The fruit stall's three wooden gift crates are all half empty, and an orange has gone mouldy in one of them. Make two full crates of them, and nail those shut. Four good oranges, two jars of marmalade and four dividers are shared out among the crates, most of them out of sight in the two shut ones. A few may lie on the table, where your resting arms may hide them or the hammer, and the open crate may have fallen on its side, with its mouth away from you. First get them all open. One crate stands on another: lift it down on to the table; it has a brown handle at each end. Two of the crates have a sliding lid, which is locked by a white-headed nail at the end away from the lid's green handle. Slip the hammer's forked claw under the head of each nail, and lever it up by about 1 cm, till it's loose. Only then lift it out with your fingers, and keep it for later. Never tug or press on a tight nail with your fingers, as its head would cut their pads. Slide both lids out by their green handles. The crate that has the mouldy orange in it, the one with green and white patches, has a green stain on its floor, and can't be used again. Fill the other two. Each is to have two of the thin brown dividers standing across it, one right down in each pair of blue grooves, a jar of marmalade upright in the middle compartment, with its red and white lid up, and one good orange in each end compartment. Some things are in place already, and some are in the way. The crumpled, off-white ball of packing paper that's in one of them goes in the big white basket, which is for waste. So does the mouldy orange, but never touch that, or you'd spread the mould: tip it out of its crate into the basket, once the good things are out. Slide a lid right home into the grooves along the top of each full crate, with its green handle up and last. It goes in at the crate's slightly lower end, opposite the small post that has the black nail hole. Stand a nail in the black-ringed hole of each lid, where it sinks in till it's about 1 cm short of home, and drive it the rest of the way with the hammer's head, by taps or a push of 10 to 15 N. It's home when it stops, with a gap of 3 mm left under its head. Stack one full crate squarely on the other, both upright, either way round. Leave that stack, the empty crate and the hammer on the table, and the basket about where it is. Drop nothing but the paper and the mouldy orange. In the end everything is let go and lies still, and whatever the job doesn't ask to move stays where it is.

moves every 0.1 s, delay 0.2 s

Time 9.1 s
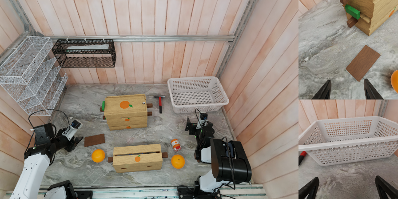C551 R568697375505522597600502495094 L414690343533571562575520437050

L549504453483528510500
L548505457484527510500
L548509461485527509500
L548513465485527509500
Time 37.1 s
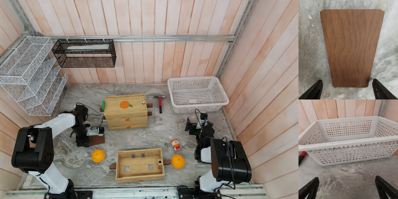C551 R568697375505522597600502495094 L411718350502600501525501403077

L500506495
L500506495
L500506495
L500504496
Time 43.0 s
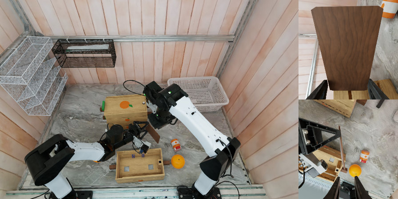C551 R512660342492598516586499551024 L500684355583516554490599487061

L510462503510505490500
L509465501509504491500
L508467500508503492500
L507469501507502493500
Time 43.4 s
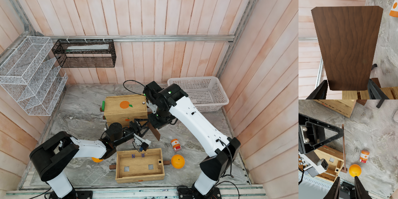C551 R512660342492598516586499551024 L501681356586509551494600493061

L507471501506502493500
L507471501506502493500
L505474501505501494500
L503482499503501495500
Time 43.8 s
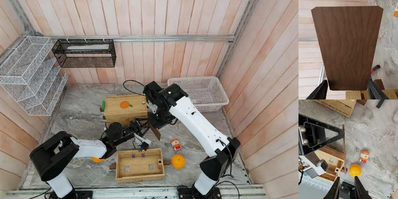C551 R512660342492598516586499551024 L502677356586505550496600496061

L501490498501501497500
L501493498
L500495499
L500496500
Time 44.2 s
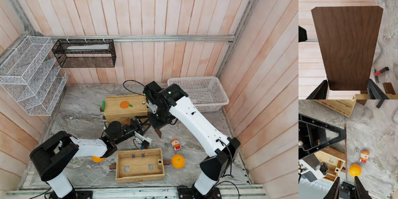C551 R512660342492598516586499551024 L503674357587501550499600499061

L500496500
L500496500
L499497500
hold
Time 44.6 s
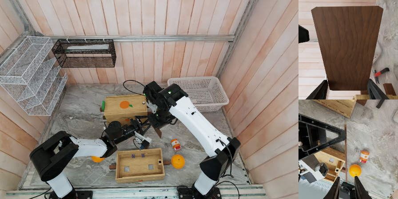C551 R511660342492598516586499551024 L503673357587501550500600498061

hold
L500502500
L500502500
L500502500
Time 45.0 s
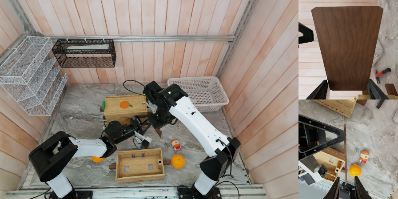C551 R512660342492598516586499551024 L503673357587500549501600498061

L500502500
L500502500
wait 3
R499503500
R497506499
R498509498
R498509498
R499505499
R498503500
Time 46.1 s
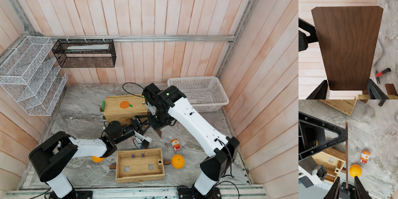C551 R511664341493599515585498552024 L503673357587500549501600498061

R498504501
R499506500
R499505500
R499502500
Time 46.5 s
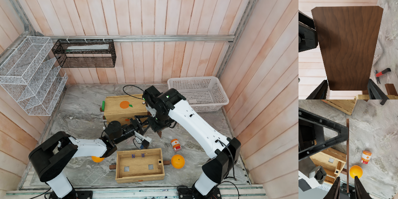C551 R511666341493599515585498552024 L503673357587500549501600498061

R499501501501501501500
hold
hold
hold
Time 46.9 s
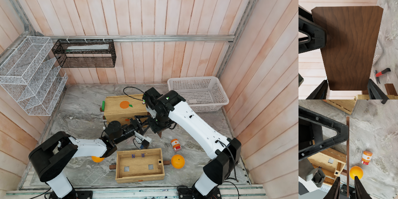C551 R511668341492599515585498552024 L503673357587500549501600498061

hold
R500499499500501500491
R500499499500500500491
R500499499500500500486
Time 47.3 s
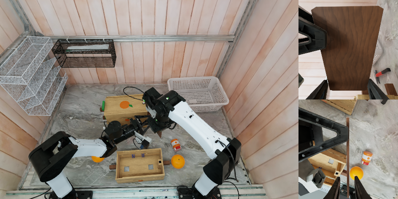C551 R511668341492598516586499552020 L503673357587500549501600498061

R500499499500500500488
R500499500500500500491
R500500500
hold
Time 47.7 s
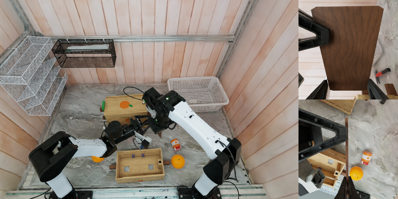C551 R511667341493598516586498551003 L503673356587500549501600498061

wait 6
L500501500500500501517
L500501500500500501517
L500501500500499500511
hold
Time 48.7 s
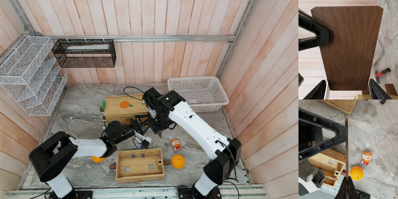C551 R511667341493598516586498551002 L503673356587501549500600498077

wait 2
L493499496
L487499493
L483499490
L487494492
L488491495503500498500
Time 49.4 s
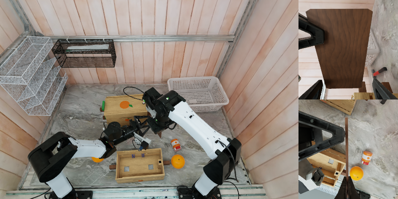C551 R511667341493598516586498551003 L501675354587503549499600496077

L489492496
L488494494
L489493493
L489493494
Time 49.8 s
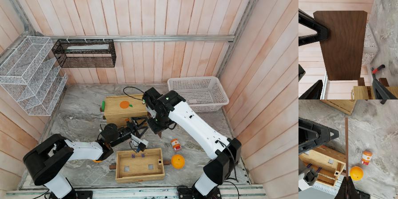C551 R511667341493598516586498551003 L498675353586503550499600497077

L489494494
L491495495
L494494496
L496494497
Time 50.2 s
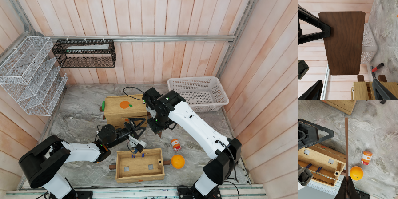C551 R511667341493598516586498551003 L496675352586502550499600497077

L496494498
L496495498
L496495498
L497495498
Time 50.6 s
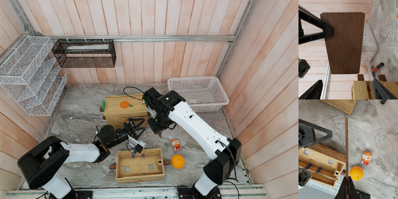C551 R511667341493598516586498551003 L495674352587502550499600498077

L499496498
hold
hold
hold
